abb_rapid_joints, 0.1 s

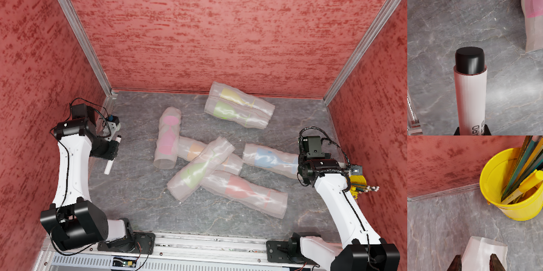R joints 4 68 51 -48 45 93, 262 -408 182, 36 -70 -62, -88 -3 -47, 25. L joints 20 79 78 -76 7 29, 264 367 197, 23 -5 -97, -19 -98 1, 16. Camera -108 20 941, 53 3 -85, 6 -100 0
T_ROB_R: MoveAbsJ [4.3,67.6,51.4,-48.2,45.4,93.0], vmax, fine, tool0;
T_ROB_R: g_MoveTo 25.2;
T_ROB_L: MoveAbsJ [19.5,79.4,78.1,-76.3,7.1,28.7], vmax, fine, tool0;
T_ROB_L: g_MoveTo 16.5;

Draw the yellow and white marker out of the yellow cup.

T_ROB_R: MoveAbsJ [-1.9,70.3,48.7,-55.0,53.7,110.3], vmax, fine, tool0;
T_ROB_R: g_MoveTo 19.9;
T_ROB_L: MoveAbsJ [21.0,85.5,67.1,-70.3,0.9,29.0], vmax, fine, tool0;
T_ROB_L: g_MoveTo 0.0;
